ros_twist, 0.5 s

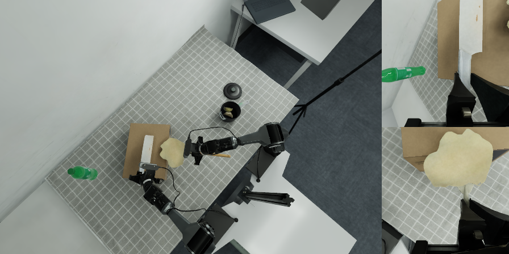R 304 40 135, 34 22 -92, 56 -83 1, 12. L 417 298 165, 59 -3 -81, -70 -51 -49, 27. Camera 184 188 1273, 18 -20 -96, -74 -67 0

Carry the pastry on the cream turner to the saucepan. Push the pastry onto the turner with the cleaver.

right_twist: {linear: {x: 0.001, y: 0.000, z: 0.003}, angular: {x: 0.00, y: 0.00, z: 0.00}}
right_gripper: {position: 0.000}
left_twist: {linear: {x: 0.000, y: 0.000, z: 0.000}, angular: {x: 0.00, y: 0.00, z: 0.00}}
left_gripper: {position: 0.000}
